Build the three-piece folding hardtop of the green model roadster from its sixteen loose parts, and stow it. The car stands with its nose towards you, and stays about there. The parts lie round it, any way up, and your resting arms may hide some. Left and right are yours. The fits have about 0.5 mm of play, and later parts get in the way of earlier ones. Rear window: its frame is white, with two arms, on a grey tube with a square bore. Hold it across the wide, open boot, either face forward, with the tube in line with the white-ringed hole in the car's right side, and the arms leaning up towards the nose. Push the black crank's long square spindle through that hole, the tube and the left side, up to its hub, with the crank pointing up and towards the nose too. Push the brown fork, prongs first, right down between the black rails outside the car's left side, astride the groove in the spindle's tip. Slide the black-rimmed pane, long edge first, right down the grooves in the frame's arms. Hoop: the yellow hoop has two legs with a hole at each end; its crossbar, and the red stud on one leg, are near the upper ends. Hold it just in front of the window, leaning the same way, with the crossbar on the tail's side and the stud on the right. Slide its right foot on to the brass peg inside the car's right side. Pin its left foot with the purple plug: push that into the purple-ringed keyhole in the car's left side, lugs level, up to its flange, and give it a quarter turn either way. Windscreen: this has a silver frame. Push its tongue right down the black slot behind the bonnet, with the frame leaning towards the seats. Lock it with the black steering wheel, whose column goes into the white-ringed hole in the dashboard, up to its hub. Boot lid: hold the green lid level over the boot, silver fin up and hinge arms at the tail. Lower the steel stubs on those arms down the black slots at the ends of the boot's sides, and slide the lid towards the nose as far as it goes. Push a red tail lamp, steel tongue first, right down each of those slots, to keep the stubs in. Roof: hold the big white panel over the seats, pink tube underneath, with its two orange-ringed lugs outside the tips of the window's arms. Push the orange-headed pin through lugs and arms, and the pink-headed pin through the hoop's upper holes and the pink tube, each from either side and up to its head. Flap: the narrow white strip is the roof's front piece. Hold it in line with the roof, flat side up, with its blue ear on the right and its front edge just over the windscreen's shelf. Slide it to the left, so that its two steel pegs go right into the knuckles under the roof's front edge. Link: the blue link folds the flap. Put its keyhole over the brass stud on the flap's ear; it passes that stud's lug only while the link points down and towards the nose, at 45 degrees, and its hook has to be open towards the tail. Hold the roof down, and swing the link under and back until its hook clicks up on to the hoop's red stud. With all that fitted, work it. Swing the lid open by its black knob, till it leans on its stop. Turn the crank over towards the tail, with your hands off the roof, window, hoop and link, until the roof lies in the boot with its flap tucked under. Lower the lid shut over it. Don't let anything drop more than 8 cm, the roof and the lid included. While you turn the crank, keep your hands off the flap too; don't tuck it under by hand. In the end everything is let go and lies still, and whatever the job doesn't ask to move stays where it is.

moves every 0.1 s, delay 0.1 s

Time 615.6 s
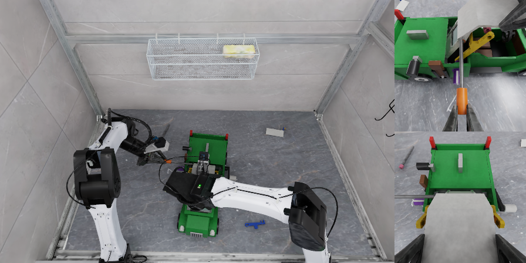C550 R504687355511568572599501484084 L468691377577563491487501401012

L498508499
L498508499
L498508499
L498508499
L498508499
L498508499
L499507499
L499505499
L500503499
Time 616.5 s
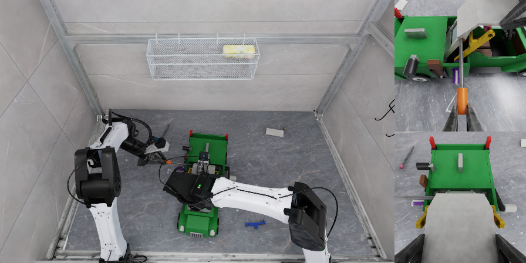C550 R504687355511568572599501484084 L468693377577563490487499401012

L500502499
L500502499
L499502499
L499502499
L500502499
L500501499
L500502499
L500501499
L500501499
L499502499
L499502499
L499502498
L499502498
L499502498
L499502498
L499502498
L499502498
L499502499
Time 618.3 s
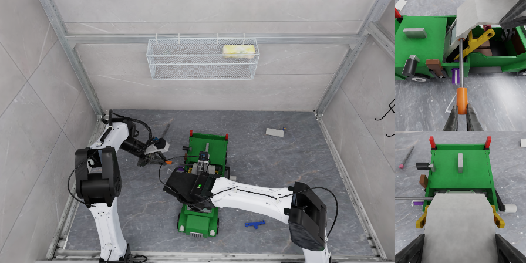C550 R504687355511568572599501484084 L468693376577563489487499401012

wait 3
L502501500
L505501499
L508501499
L510500500
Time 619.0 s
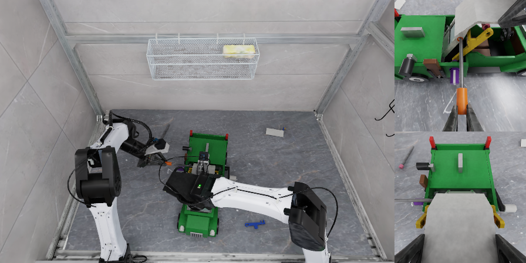C550 R504687355511568572599501484084 L468694376577562489487498401012

L511498501
L512496501
L513495500
L513495500502501501490
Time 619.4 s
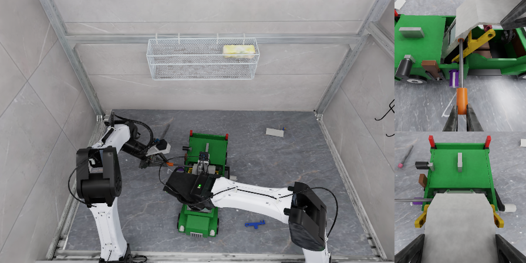C550 R504687355511569572599500484084 L471695376578561488487497401012

L512495500
L511494500503501502490
L511494500503501502490
L510494500503500502490
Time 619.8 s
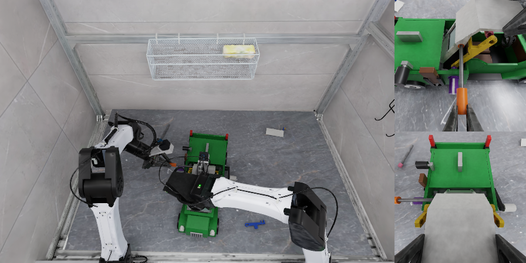C550 R504687355511569572599500484084 L473695375579560487487496401012

L510494500503500503490
L510493500503500503490
L509493501504501503490
L509493500504501503490
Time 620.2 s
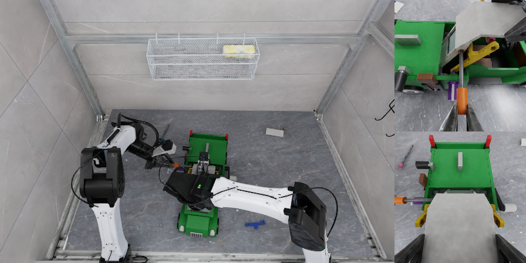C550 R504687355511569572599501484084 L476695375579559487487495401012

L510493500505500503490
L509493500505500503490
L510493500505500504490
L510493500504501504490
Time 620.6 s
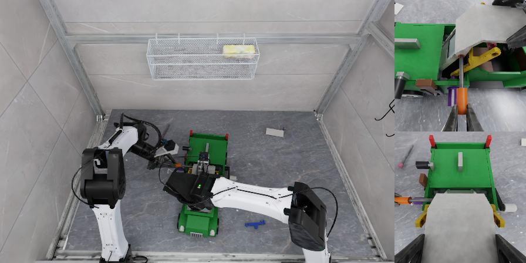C550 R504687355511569572599501484084 L478695375579559487487496401012

L509493500504501504490
L509494500504501503490
L509494500504500503490
L508494500504500503490
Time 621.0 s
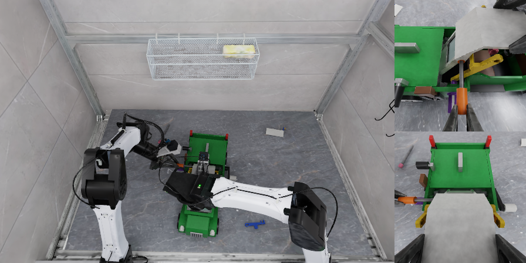C550 R504687355511569572599501484084 L480695374579559487487496401012

L509494500504500504490
L510494500504501504490
L509494500504501504490
L510494499504500504490
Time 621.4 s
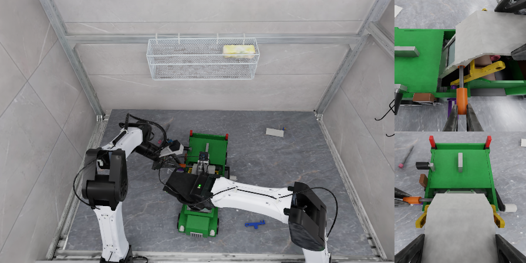C550 R504687355511568572599501484084 L483695374580559487486496401012

L510494499504500504490
L509495499504500504490
L505495500504500504490
L502496501504500504490
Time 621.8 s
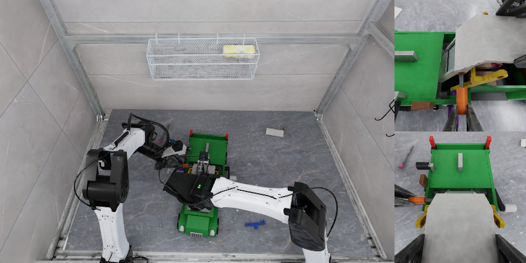C550 R504687355511568572599501484084 L485695374579559487487496401012

L501496501504500504490
L501496501504500504490
L501496501504500504490
L501496501504500504490
L501496501504500504490
L501496501504501504490
L500496501504501504490
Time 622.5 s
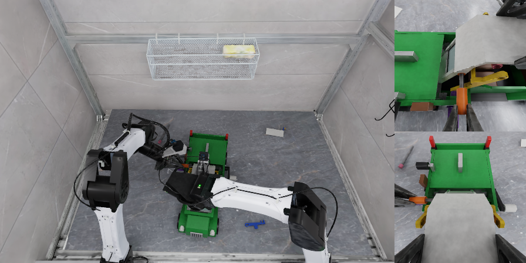C550 R504687355511568572599501484084 L485695374579560488487497401012

L500496501503501503490
L500497501503500502490
L500497501502500502490
L500497501502500502490
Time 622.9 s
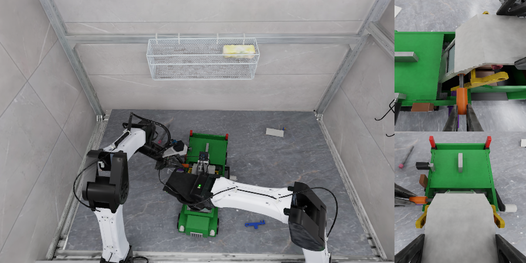C550 R504687355511568572599501484084 L485694374578561488487497401012

L500497501
L500497501502500502490
L500497501502500502490
L500497501
L500497501
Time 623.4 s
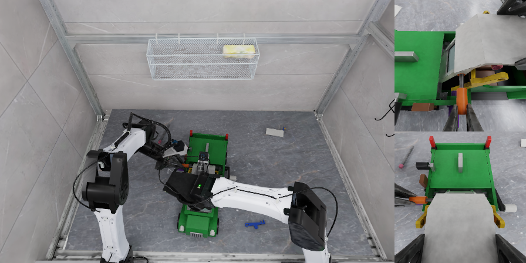C550 R504687355511568572599501484084 L485694374578562488487497401012

L500497501
L500497501
L500498501
L500498501
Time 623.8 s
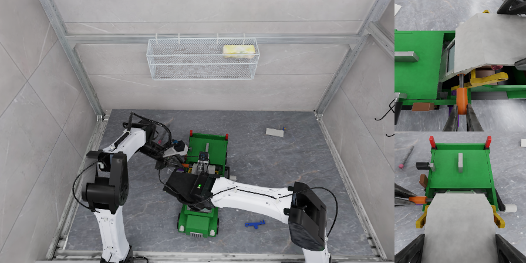C550 R504687355511568572599501484084 L485694374577563489487498401012

L500498501
L500498501
L500498501
hold
L500498501
L503498500
L506498499501501499490
L509498498
L509498498
L509499497
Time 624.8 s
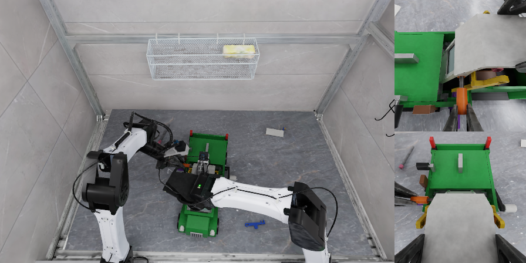C550 R504687356511568572599501484084 L486694374576564489486499401012

L510499497
L508499497
L509499497
L512500497
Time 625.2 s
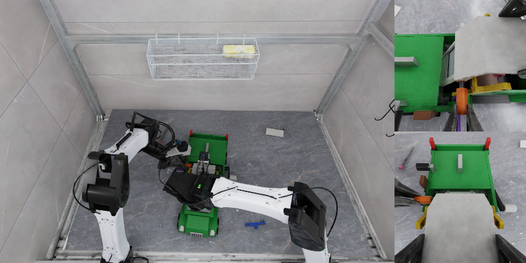C550 R504687356511568573599501484084 L487694374576564489487499401012

L512500497
L513499496500502497490
L515497494499503496490
L516497493499503495490
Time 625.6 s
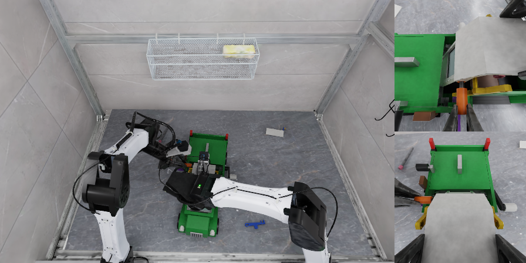C550 R504687356512568573599500484084 L488693374576564490488499401012

L517496493499503495490
L519495492499503494490
L518495492499503494490
L518496492499503494490
L516497493499503495490
L513499494499502497490
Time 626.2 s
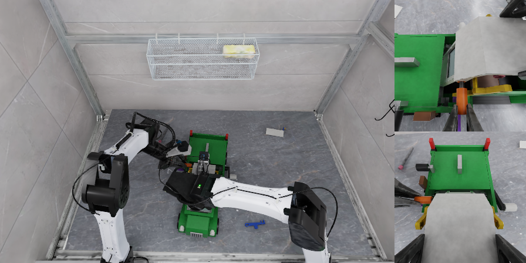C550 R504687356512568573599500484084 L488693374576564491488500401012

L513499494498502497490
L510500495498502498490
L508502496498501499490
L507502497
L507502498
L507502498
L507502498
L507502498
L507502498
L507502498
L507502498
L507502498
R501498501 L504501498
R502496502501501499490 L501501498499500500490
R503493503502501499490 L499500499
R503494502
R503494503503501499490
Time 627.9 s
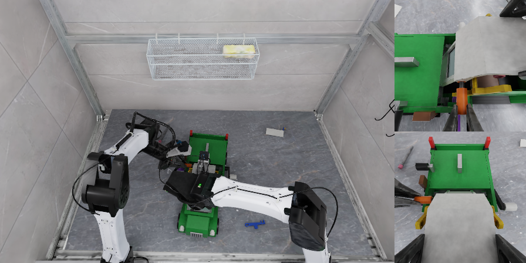C550 R504687356511569572599501484084 L488694374576564490488500401012

R503494503503501498490
R503494503503501498490
R503494503503501499490
R503494503503501499490
R503494503503501499490
R503494503503501499490
R503494503503501498490
R503494503503501499490
R503494502503501499490
R503494502503501499490
R503494503503501499490
R503494503503501498490
R503494503503501498490
R503494502503501499490
R503494503503501499490
R503494503503501499490
R503494503503501499490
R503495503503501499490
R503494503503501499490
R503494503503501499490
R503495502503501499490
R503494502503501499490
R503495502503501499490
R501497502501500499490 L500500499500500500514
R499498501500500500490 L500500499500500500512
L500500499500500500510
R500497501 L500500503
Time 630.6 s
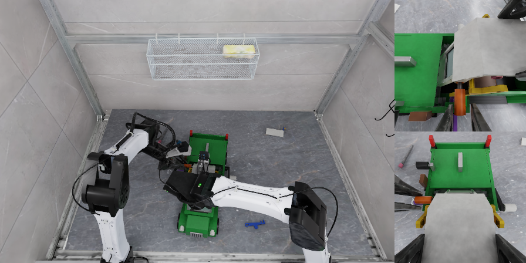C550 R504687355511570571599501484084 L488694372576564489488497401024

R500497502 L500500505503500500500
R500497502 L499499506503499500500
R500497502 L493494507503499500500
R500497502 L487489507503499500500
R500497502 L482485508504500500500
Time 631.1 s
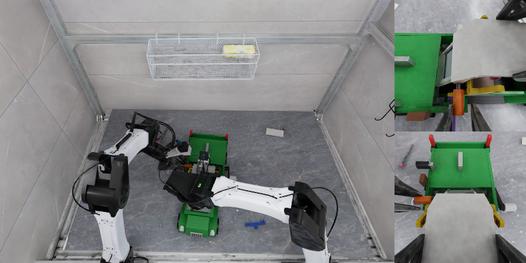C550 R504687355511570571599501484084 L487692372576564488487497401024

R500497502 L477484507503500500500
R500497502 L476484506
R501498502 L478486504
R501499502 L484493501
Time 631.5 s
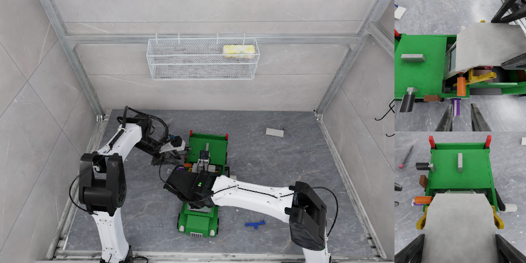C550 R504686356511570571599502484084 L482687375576564490488499401024

R502499501 L491505500500498496500
R501499501 L496514499499495492500
R501499501 L498518500499493490500
R502499501 L498512504502494493500
